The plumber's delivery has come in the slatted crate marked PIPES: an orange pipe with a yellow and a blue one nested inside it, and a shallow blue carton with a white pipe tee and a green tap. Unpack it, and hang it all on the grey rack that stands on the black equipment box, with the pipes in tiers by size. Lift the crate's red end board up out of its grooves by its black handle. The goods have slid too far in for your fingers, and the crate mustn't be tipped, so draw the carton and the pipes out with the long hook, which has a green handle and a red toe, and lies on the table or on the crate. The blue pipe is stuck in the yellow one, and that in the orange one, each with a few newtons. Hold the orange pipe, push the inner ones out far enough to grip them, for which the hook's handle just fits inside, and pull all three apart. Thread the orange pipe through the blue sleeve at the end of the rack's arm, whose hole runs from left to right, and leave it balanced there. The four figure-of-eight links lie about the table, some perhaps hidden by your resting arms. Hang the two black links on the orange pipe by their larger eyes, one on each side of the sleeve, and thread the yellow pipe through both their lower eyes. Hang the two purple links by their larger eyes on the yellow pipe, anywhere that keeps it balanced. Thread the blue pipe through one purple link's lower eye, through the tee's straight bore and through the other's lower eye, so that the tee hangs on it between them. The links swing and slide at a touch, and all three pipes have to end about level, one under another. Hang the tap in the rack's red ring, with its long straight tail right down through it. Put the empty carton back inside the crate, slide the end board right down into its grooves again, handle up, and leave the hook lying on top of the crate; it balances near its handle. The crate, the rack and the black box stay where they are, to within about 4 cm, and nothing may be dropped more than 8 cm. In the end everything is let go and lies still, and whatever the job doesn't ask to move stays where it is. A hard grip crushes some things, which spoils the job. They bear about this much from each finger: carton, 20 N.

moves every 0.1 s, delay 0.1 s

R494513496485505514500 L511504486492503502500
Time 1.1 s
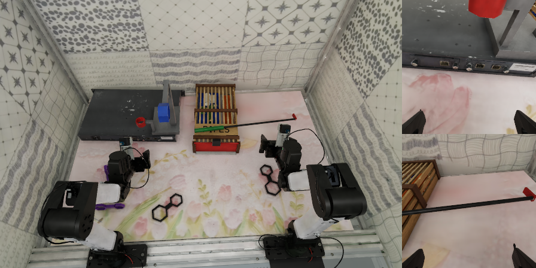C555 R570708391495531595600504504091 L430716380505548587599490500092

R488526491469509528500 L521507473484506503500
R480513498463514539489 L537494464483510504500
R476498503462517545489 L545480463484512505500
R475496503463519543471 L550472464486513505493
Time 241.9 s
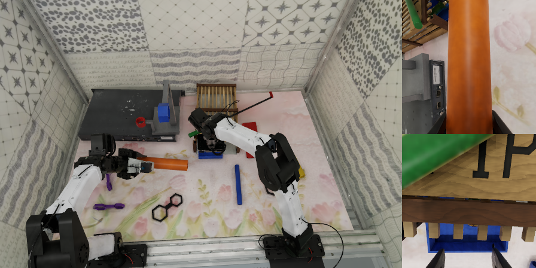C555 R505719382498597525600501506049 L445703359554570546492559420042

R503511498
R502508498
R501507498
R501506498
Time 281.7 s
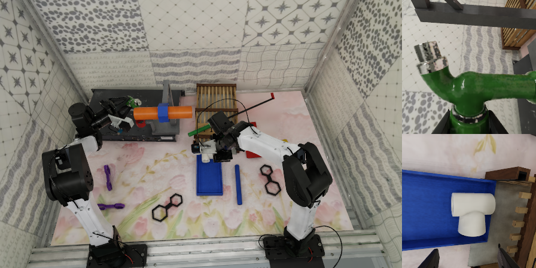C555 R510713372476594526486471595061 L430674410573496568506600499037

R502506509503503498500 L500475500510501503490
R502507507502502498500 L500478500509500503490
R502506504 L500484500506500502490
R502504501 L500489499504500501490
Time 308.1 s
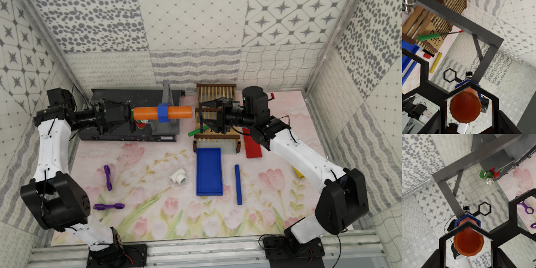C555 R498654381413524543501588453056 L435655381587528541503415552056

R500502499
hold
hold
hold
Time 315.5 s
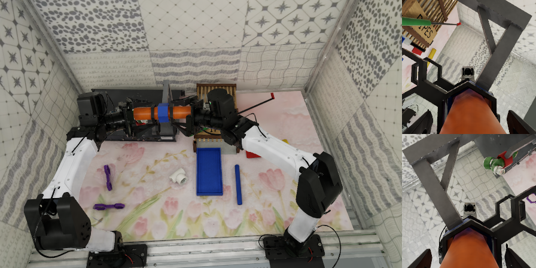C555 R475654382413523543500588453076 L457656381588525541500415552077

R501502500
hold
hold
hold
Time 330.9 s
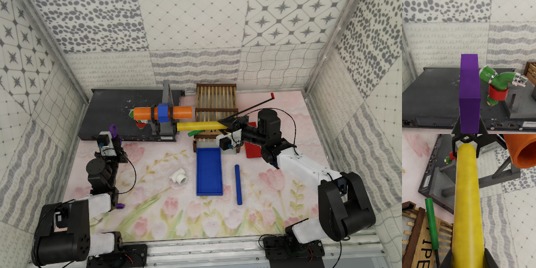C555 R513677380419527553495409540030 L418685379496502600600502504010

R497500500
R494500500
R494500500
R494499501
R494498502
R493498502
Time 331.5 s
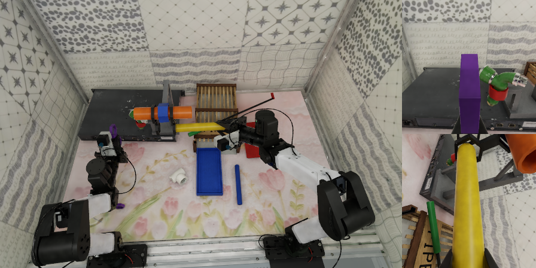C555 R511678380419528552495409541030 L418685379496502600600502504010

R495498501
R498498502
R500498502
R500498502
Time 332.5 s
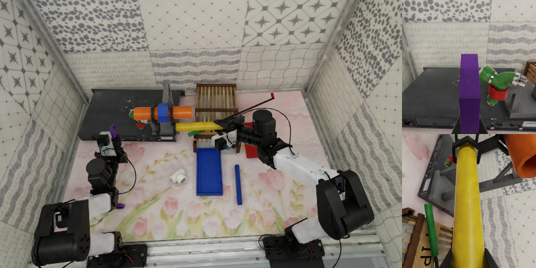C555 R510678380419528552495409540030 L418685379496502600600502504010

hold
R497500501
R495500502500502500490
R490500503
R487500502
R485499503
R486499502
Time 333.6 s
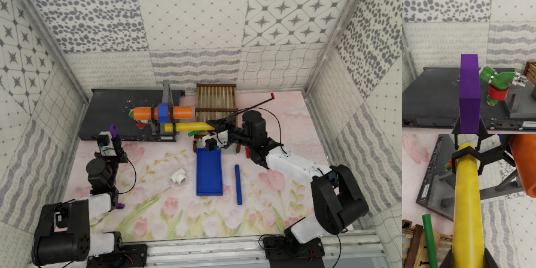C555 R502678380420528553495409541030 L418685379496502600600502504010

R493499501
R493498501
R493498501
R493498500
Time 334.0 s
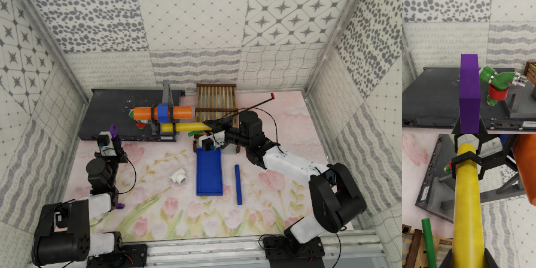C555 R500678380420528553495409541030 L418685379496502600600502504010

R496499500
R498499501
hold
hold
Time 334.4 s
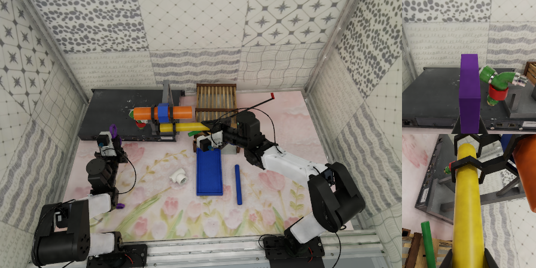C555 R498678380420528553495409541030 L418685379496502600600502504010

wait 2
R497498501
R494498501
R494498501
R493499501
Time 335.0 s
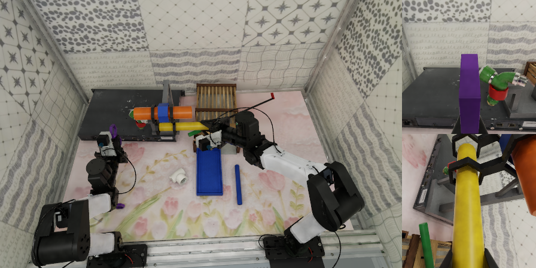C555 R496677380420528554495409540030 L418685379496502600600502504010

R494500501
R493501500
R496501500
hold
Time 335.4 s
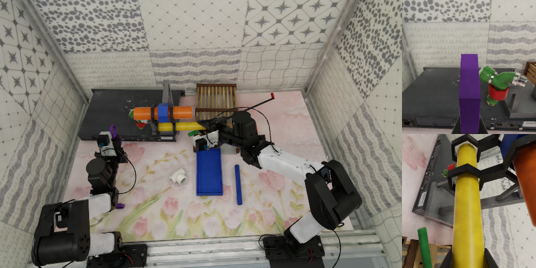C555 R494678380420528553495409541030 L418685379496502600600502504010

hold
hold
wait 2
R495499501
R491499502
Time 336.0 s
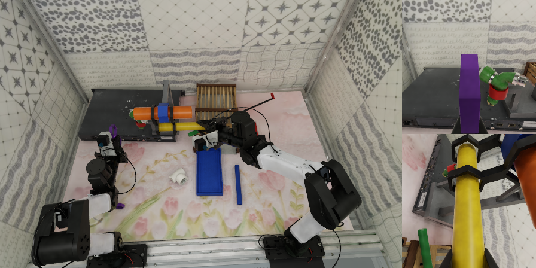C555 R494678380420528554495409540030 L418685379496502600600502504010

R488500501
R489501500
R491501500
R491500500
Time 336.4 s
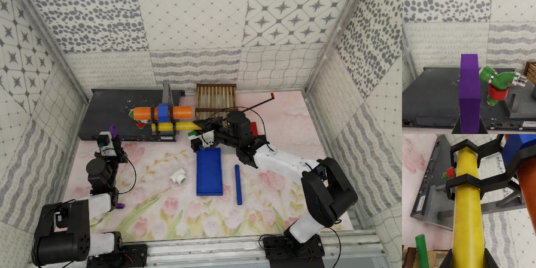C555 R491677380420528553495409540030 L418685379496502600600502504010

R491500500
R492501500
R495501500
R498501501
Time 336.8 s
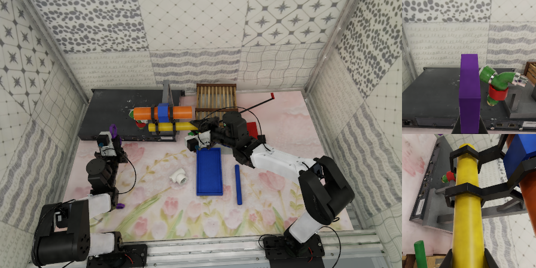C555 R488677380420528553495409540030 L418685379496502600600502504010

hold
hold
hold
hold
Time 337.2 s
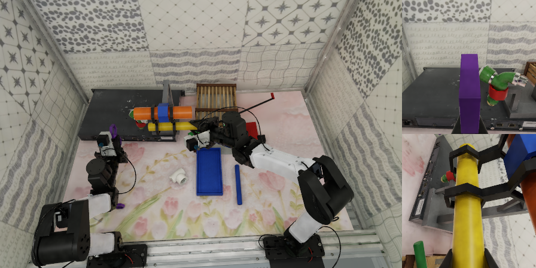C555 R488677380420528554495409540030 L418685379496502600600502504010

hold
R494500500
R490500500500499501490
R487500500
R492500500
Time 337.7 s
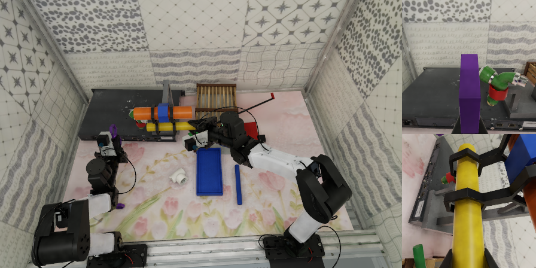C555 R486678380420528553495409540030 L418685379496502600600502504010

R494499501
R494499501
R492499500500500501490
R491501500
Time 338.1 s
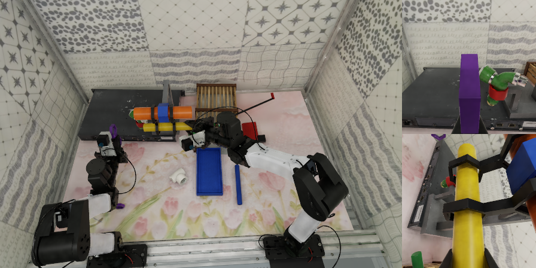C555 R483678380420527553496409540030 L418685379496502600600502504010

R492501500
R495500500
R498499500
hold
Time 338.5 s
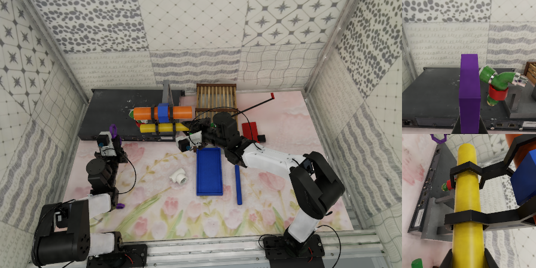C555 R480678380419527552496409541030 L418685379496502600600502504010

hold
hold
R500499500501499501522
R500499500501499501522
R500500500500500500520
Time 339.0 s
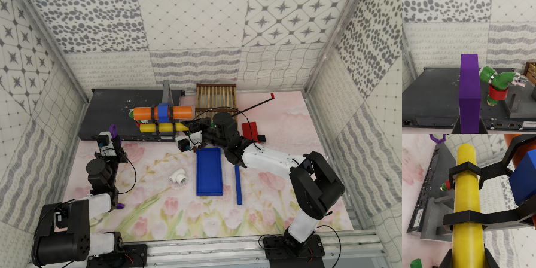C555 R480677380419526553497408540040 L418685379496502600600502504010

R501504500
R501506499
R501506499
R501506499
R501506499
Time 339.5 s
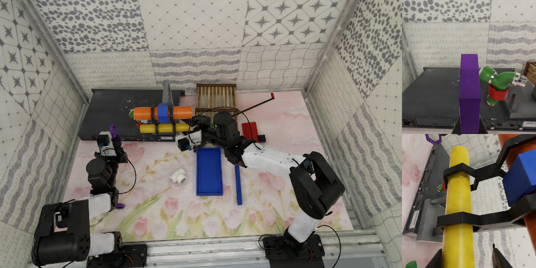C555 R480677380419525553497408539050 L418685379496502600600502504010

R501505499
R501504499
R501503500
hold
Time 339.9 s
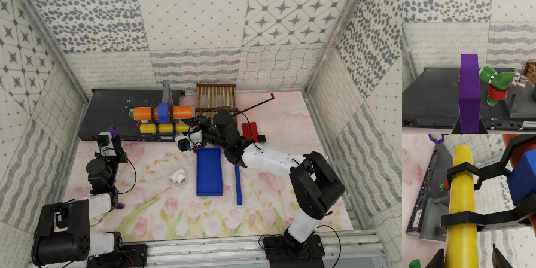C555 R480678380419526553497409540050 L418685379496502600600502504010

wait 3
R508500498501498500500
R516500497501497500500
R529504496497499501500
R542507495494501501500
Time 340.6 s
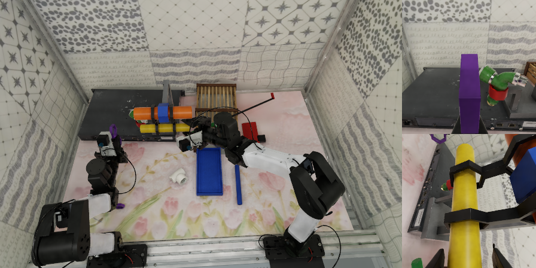C555 R483679380419528552496409542050 L418685379496502600600502504010

R544514486479509504500
R540522477464516507500
R528530467453523510500
R522537463447529510500
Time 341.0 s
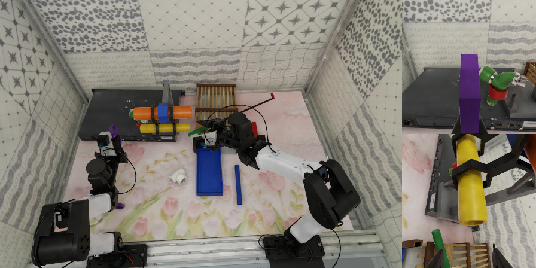C555 R496682377425537554507422563050 L418685379496502600600502504010

R518542459446534508500
R518545458447538507500
R521542459452545506506
R523537460457550505506
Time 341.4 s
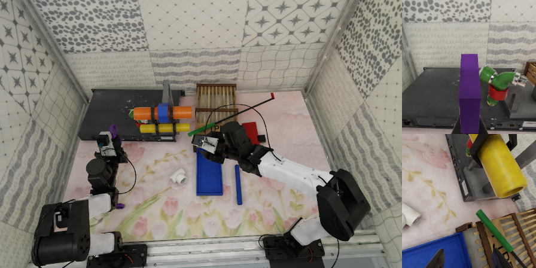C555 R497690366437558551530457585052 L418685379496502600600502504010

R523531461466556505509 L497499500500498500491
R524526463473560505506 L494499501500496500491
R522526462484563507500 L507499504500495500491
R520528461492565508500 L521498507500494500491
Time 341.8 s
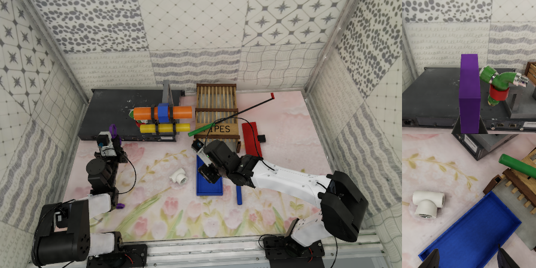C555 R499700352460576551568488572061 L418685379495502600600502505010

R517537456502560508500 L536498509500497500491
R516542452510556509500 L537495511501497501491
R517540456516545508500 L532491510503497501491
R520538462519536507500 L530490507503497500491
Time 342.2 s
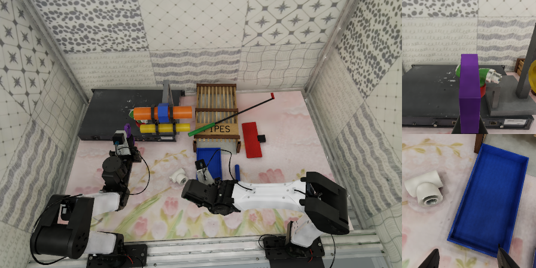C555 R497714333485575564596496527061 L434687381499505600600502501010

R522521482517526504500 L516490505503496500491
R520506498513518503500 L504490504503496500491
R518496507510511501500 L495491505503496500491
R516494508508507499500 L494492505502496500491
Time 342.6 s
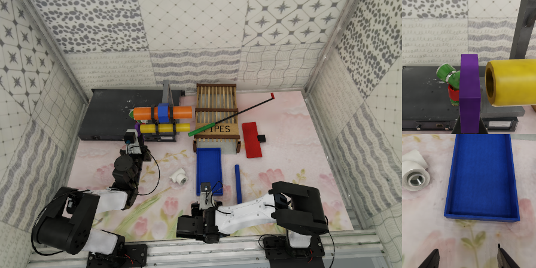C555 R499720327493568573600501508061 L439686381498504600600502501010

R515496507506504496500 L496492504502497501491
R514497506505502495500 L496492504502498501491
R512499504503501495500 L498494504
R510500503502500495500 L498496502
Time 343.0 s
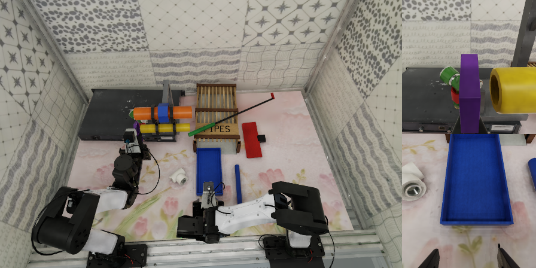C555 R500719328496566575600501505061 L438685382497503600600502503010

R507500502501500497500 L499498501
R504500501
hold
hold
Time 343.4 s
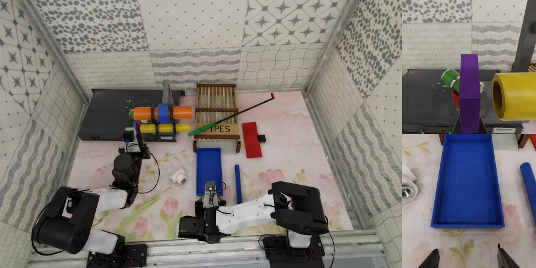C555 R503719329498564577600498504061 L438685382496502600600502504010

hold
hold
hold
hold
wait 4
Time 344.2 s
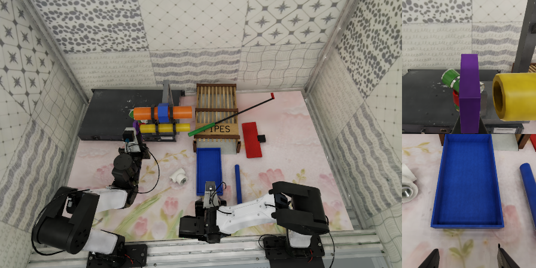C555 R503719329498564577600497505061 L438685383496502600600502504010

hold
L503500499500499499491
L505500497501498499491
L507500496502497499491
L506500497
L503501498
L500502499
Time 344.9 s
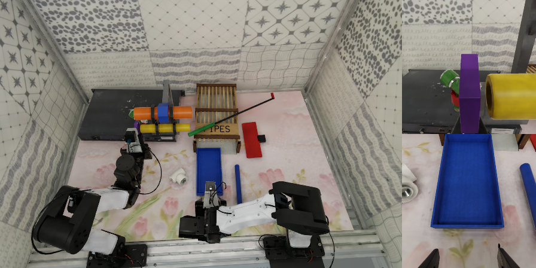C555 R503719329498564577600498505061 L439684382494501600600502506010

L501502499
L502502498
L502503498
L502503498
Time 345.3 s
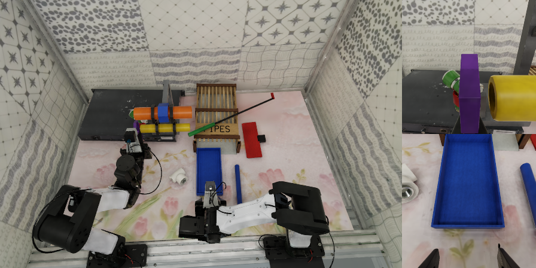C555 R502719329498564577600498505061 L439684382493501600600502507010

L501503499
L500503498
L500503498
L500504498
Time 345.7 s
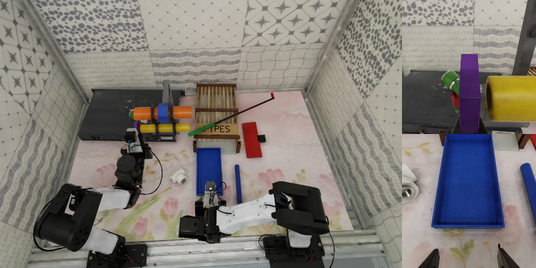C555 R502719329498564577600498505061 L439684382493500600600501507010

L500503499
L500502500
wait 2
L504502500499501501491
L507502499
L508502499498501501491
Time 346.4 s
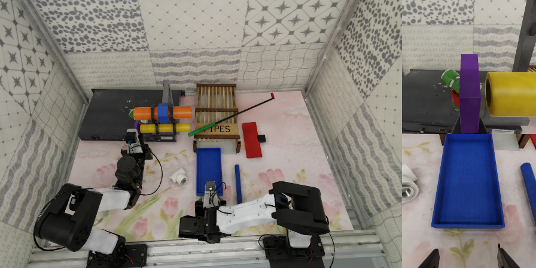C555 R502719328498564576600498505061 L440684381494500600600502506010

L508502500
L507502501
L508501502
L508500502
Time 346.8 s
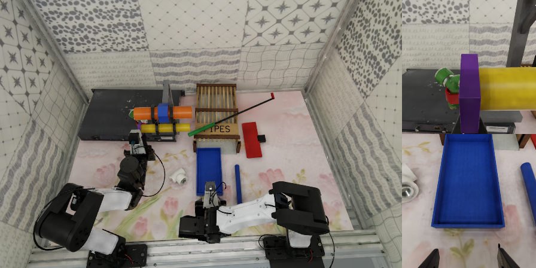C555 R502719328498565576600498505061 L443685381495501600600502505010

L505499503
L502497504
L500497505
L501497505
